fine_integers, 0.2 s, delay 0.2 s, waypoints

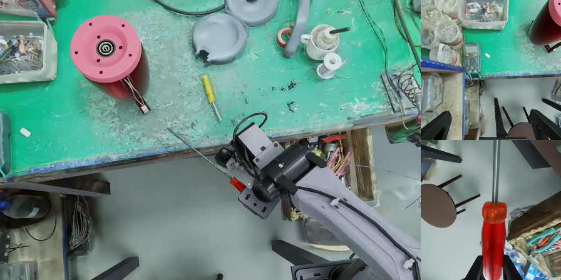R 202 -142 66, -12 12 -99, 71 -68 -17, 23. L 273 358 320, 49 2 -87, 1 -100 -2, 92. Camera 183 -41 801, 20 -2 -98, -11 -99 0
20165,-14226,6648,-27437,-11676,926,2307,27312,35773,32015,-30191,-51,-7872,9200

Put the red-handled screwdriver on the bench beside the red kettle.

22919,183,7499,-25612,-10032,1632,0,27307,35768,32020,-30193,-51,-7874,9200
